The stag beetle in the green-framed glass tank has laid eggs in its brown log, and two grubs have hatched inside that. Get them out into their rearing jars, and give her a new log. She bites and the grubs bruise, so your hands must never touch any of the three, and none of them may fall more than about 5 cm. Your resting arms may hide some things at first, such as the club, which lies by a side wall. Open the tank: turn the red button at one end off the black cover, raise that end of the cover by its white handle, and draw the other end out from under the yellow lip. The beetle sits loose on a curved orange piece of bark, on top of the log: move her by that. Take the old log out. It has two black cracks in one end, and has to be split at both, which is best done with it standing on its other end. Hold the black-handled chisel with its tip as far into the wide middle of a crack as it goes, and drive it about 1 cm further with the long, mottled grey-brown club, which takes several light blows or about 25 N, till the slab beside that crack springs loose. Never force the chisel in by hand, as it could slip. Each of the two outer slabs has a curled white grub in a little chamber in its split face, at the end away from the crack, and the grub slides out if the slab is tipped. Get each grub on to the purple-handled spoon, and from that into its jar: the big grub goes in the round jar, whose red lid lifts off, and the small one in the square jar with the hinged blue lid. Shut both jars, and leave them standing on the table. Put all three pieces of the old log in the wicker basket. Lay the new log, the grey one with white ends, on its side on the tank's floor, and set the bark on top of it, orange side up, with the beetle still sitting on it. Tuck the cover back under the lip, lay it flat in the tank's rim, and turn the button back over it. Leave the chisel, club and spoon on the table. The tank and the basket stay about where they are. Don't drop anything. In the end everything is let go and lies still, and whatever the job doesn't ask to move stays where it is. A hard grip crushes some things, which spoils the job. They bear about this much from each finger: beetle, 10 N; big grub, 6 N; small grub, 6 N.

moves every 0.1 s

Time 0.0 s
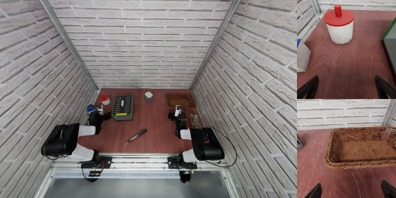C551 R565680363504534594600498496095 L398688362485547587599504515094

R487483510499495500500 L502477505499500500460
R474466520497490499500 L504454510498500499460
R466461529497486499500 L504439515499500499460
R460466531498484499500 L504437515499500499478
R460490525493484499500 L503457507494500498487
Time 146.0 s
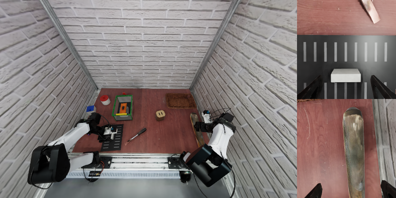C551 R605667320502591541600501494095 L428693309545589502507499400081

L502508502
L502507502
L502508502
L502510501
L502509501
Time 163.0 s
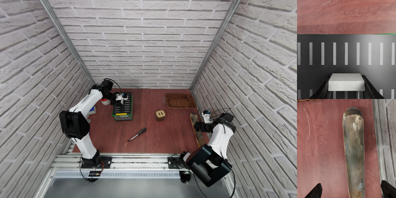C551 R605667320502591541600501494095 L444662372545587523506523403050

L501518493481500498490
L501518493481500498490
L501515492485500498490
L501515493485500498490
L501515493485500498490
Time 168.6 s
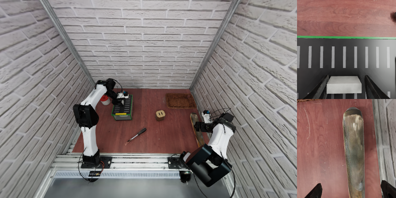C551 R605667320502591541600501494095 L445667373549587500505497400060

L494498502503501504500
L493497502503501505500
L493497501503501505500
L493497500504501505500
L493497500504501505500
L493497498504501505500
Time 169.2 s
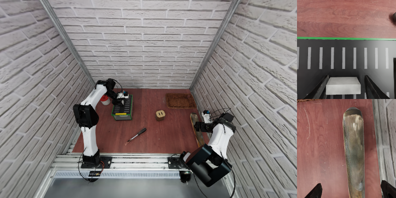C551 R605667320502591541600501494095 L446667373550587499505496400060

L493497498504501506500
L493496497504501506500
L493493496505501506500
L492493495505501506500
L492492496505501506500
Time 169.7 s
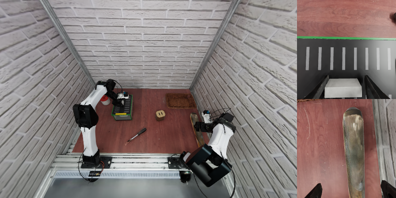C551 R605667320502591541600501494095 L446668372550586499505496400060

L492492496504501506500
L492491495503501506500
L493491495504501506500
L493491495504501506500
L492491495503501506500
L492491496503501506500
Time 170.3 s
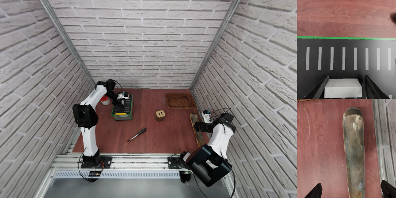C551 R605667320502591541600501494095 L446668372550586500505497400060

L492491495503501506500
L493491495503501506500
L492491495503501506500
L492491495503501506500
L492491495503501506500
L493491495503501506500
L496495498502501503522
L500500500500500500522
L500498503501500500512
L499496505
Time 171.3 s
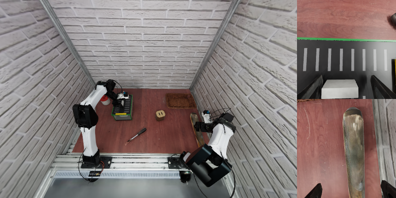C551 R605667320502591541600501494095 L446668371552585498506494400081

L498495506503500502500
L497494508503500502500
L496481507506501502500
L496469506509501501500
L496460504511501500500
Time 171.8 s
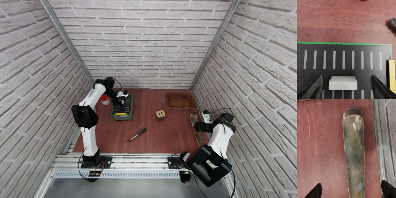C551 R605667320502591541600501494095 L447661372554584501506498400081

L496453501512501500500
L495461501511500501500
L495470501510500502500
L494483500507500502500
L494490503506501503500
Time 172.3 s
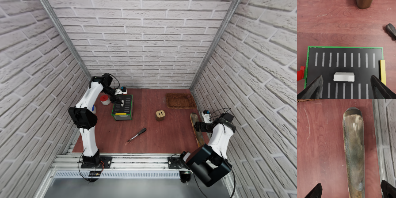C551 R605667320502591541600501494095 L447652372555583506506503400081

L495493504506501503500
L494493504506501503500
L495493505506500503500
L495493505506500503500
L495493505506500503500
L495493505506501503500
L495493505506501503500
L495493505506501503500
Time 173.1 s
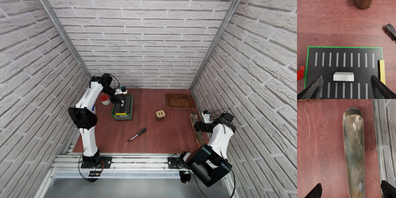C551 R605667320502591541600501494095 L447652372556583506506503400081

L495494505506500503500
L495495504505500503500
L495495504505500503500
L495495504505500503500
L495495504506501503500
L495495504506501503500
L495495504505501503500
L495495504505500503500
L495495504505500503500
L495495504505500503500
L495495504494483501460
L495495504483466499460
L495495504473452497464
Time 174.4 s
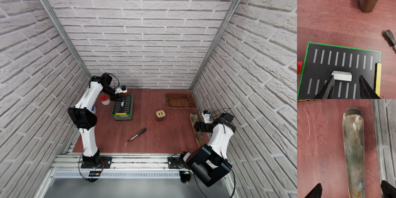C551 R605667320502591541600501494095 L447651371556583506522493403039

L495497504467444497485
L495499504463440496492
L495500504462439496500
L495499505462438496500
L495499505462437496500
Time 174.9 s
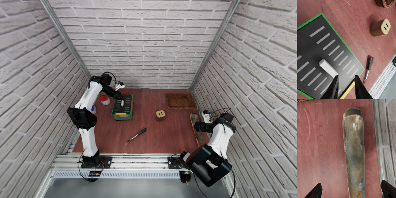C551 R605667320502591541600501494095 L447650371556583507575454452027

L495499505462437496500
L495499505461437496500
L495500505461437495500
L495499505461436495500
L496500505461436495500
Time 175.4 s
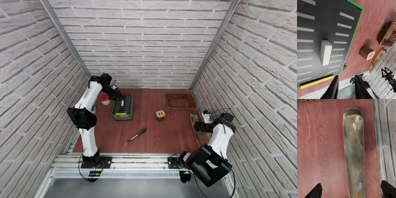C551 R605667320502591541600501494095 L448650370556583507575446539027

L496500504461437495500
L496501505468447497500
L496501506476457499500
L496501507482465500500
L495501508485469501500
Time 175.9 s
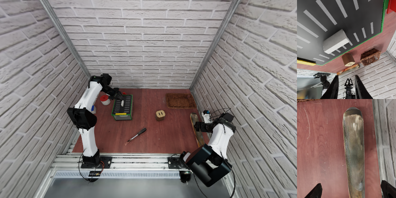C551 R605667320502591541600501494095 L448649371556583507534469588027

L494502516494474507500
L493503524502477513500
L491503531508480518500
L491502536512481520500
L490501538514482522500
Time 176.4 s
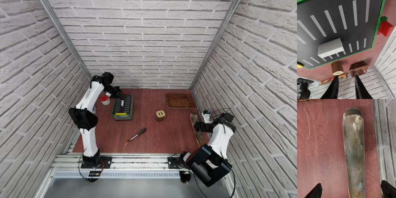C551 R605667320502591541600501494095 L447650377543588519515473595027

L487503540514481522500
L486504541514481522500
L485508543513481523500
L486513543512481523500
L486515540511482522500
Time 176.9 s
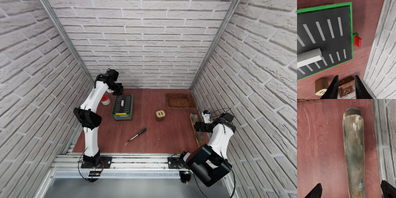C551 R605667320502591541600501494095 L446649388519591537505461592027

L486514532509485519500
L486512527508488515500
L487511524507490512500
L490512522506492511500
L493514520505494510500
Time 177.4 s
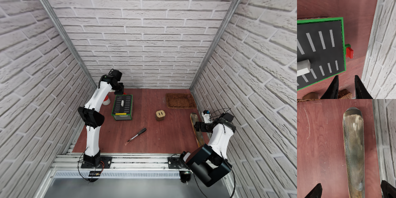C551 R605667320502591541600501494095 L444652394505590543500457590027

L495516518504496509500
L495516517504497507500
L495517516503497507500
L495518513502497507500
L495514512502497507500
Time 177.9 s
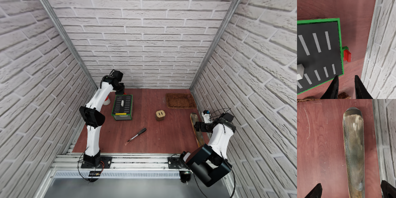C551 R605667320502591541600501494095 L444654396504589545499455589027

L495514511502497507500
L495513510501497506500
L495513510501498506500
L495513509501498506500
L495513509501498506500
L495513509501498506500
L495513509501498506500
L495513509501498506500
L495513509501498506500
L495513509501498506500
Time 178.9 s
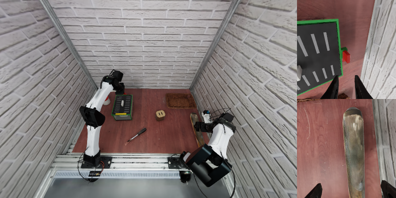C551 R605667320502591541600501494095 L443654397503589546499454589027

L495512508501498506500
L497510505500498505500
L498505503500499503500
hold
L500498501
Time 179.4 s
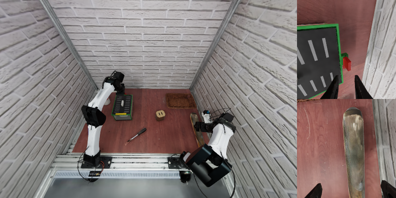C551 R605667320502591541600501494095 L442658398498589545499455589027

L500497501
L500497501
L500497501
L500497501
L500497501
L500497501
L500497501
L500497501
L500504504
L500510508
L500510507
L500515507
L499515507
L498511507
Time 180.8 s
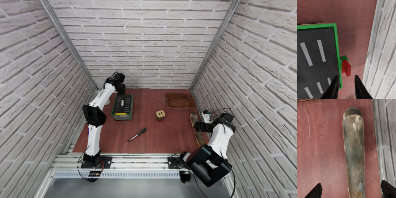C551 R605667320502591541600501494095 L443662400498589546499454589027

L498510507
L498510506
L498509505
L498510505
L499511505
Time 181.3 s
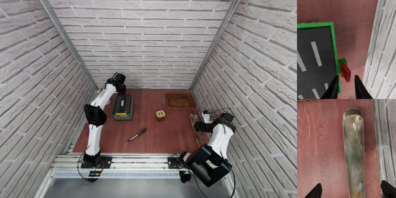C551 R605667320502591541600501494095 L443664402498589546499454589027

L499511505
L498509503
L498506502
L498503501
L498503501
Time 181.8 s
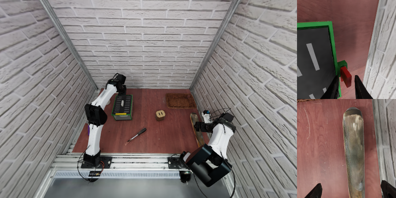C551 R605667320502591541600501494095 L444666403498589546499454589027

L498503501
L498503501
L498503501
L498502501
L498502501
L498502500
L498501501
L498501501
L498501500
L498501500
L498501500
L498501500500501501495
L498501500500501501495
L498501500500501501492
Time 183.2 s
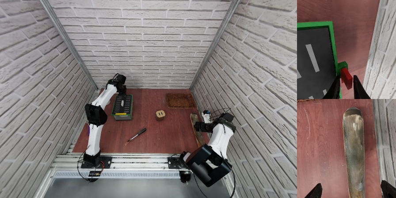C551 R605667320502591541600501494095 L444667403498589546499454589022

L498500500500501501492
L498499500500501501492
L498500500500501501492
L497500499499501501494
L497500499499501501495
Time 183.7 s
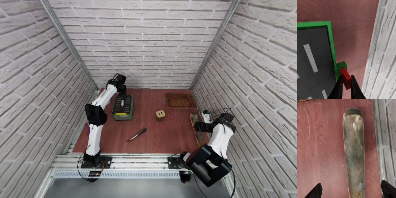C551 R605667320502591541600501494095 L444667404498589546499454589014

L497500498499501501495
L498500498499501501506
L497500499
L497500499499512507500
L497500499499523513500
L498500499499533519500
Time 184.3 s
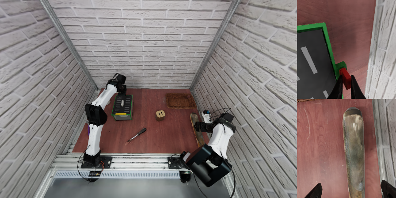C551 R605667320502591541600501494095 L444667403498589546511454588014

L497500499499538521500
L497501499499540523500
L498501500499541523500
L498502500499542524500
L498502500499542524500
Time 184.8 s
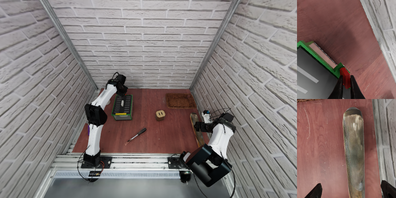C551 R605667320502591541600501494095 L443667403498589546559464572013

L498502501499542524500
L498502501499542524500
L498502501499542523506
L498502501499542523500
L499502501499542523500
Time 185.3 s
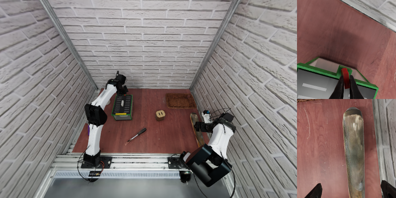C551 R605667320502591541600501494095 L442667402498589546590482539010

L499502502499542523506
L499502502500531516500
L500502502500520510500
L500502502500510505506
L501501502500506502500
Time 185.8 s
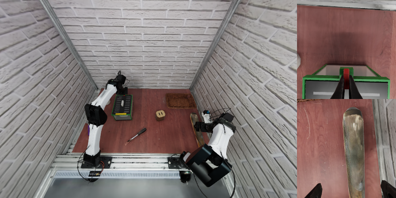C551 R605667320502591541600501494095 L442667402497589546600501506008

L501501502500504500500
L501501502500503500500
L501501502
L501501502
L501501502
L501501502
L501501502
L501501502
L500501502
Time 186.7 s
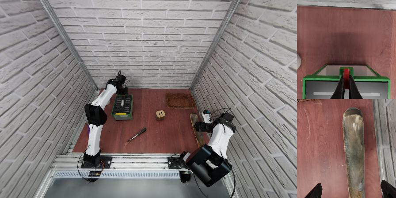C551 R605667320502591541600501494095 L442667402497589546600501506008

R502506503505500500500 L500500501500501500540
R505511506511500500500 L500499500500500500540
R506516508516499499500 L500499500500499500537
R508514511520498498500 L500498500500499500515
R509512516520497496500 L500484496501500499508
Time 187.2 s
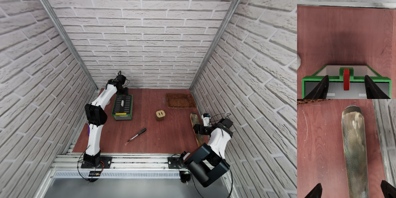C551 R606675319501586550600504492095 L442667402497589545600501505061

R511513519520497496500 L499469491502500499500
R509507517515497496500 L499468492503500499500
R509511516511498496500 L500459488504501499500
R509517516507498497500 L500451483504501499500
R506518512505498498500 L501450485505501499500
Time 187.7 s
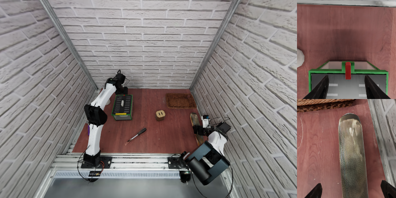C551 R609682323502580561600502494095 L441663400496590544600502505061

R505519511504499499500 L508451475504506499500
R505516512504499498500 L514460463501510500500
R504518512504499499500 L517466455499512501500
R503518511 L521471453498514500500
R502515510 L522476455498515500500
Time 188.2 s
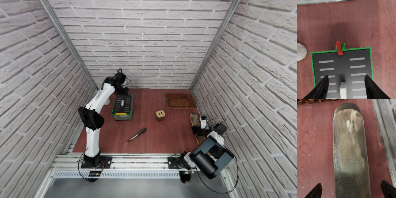C551 R610689326502579561600502495095 L447654388500591542600504493061

R502512510503500499500 L521482454497516500500
R501508508 L515484465498512500500
R501507506 L516484465498512499500
R501506505 L517483463498513499500
R500507504 L520484455496515500500
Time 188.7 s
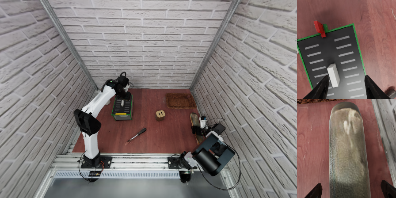C551 R611692328503578563600500495095 L454654375503594535597505476061

R498507503 L516482463498512499500
R498506502 L516482462498512499500
R498506502 L515485459497512500500
R498506502 L517486453495514500500
R497506502 L514486462497512499500
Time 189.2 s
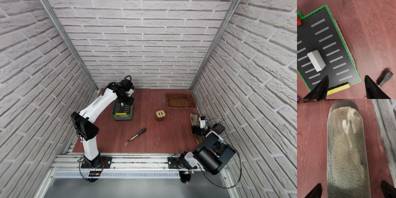C551 R612693328504578563600500495095 L460653363506595529592506462061

R497505502 L513486461497512499500
R497504501 L513487459496512500500
R497504501 L516488453495514501500
R497504501 L513487461496511500500
R497504501 L511492460496511500500
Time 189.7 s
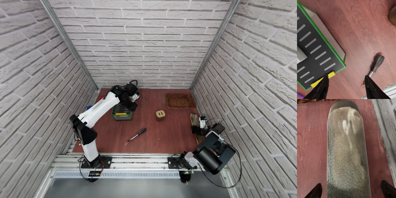C551 R612693328504577563600500495095 L469652349508597522584505446061

R497505501 L510497459495511500500
R497505501 L513500454495513500500
R497504500 L511496464496510499500
R498502500 L511501467497510499500
R498502500 L510507468497509499500
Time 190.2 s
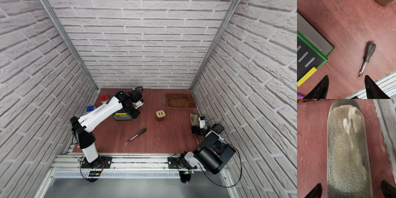C551 R611694328503578563600500495095 L474657336507599514575504434061

R498502500 L511515464497510499500
R498502500 L510507473499508498500
R498502500 L512508477500508497500
R498502500 L512511479500507496500
R498501501 L512517476499508497500
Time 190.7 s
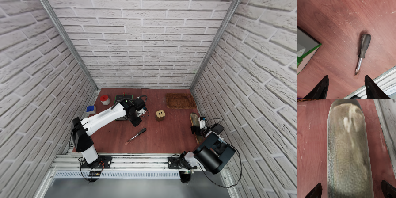C551 R611694328503578563600501494095 L477667326504600508568503426061

L511511479499506496500
L512507484500505495500
L510504487501504495500
L509504486500504496500
L508502487500504496500
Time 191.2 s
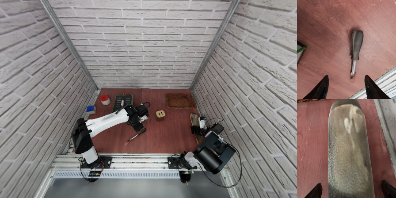C551 R611694329503577563600501494095 L480675320503600506562502422061

L507500489500503496500
L505499490500503497500
L504499490500503497500
L504498491500503497500
L503499491499502497500
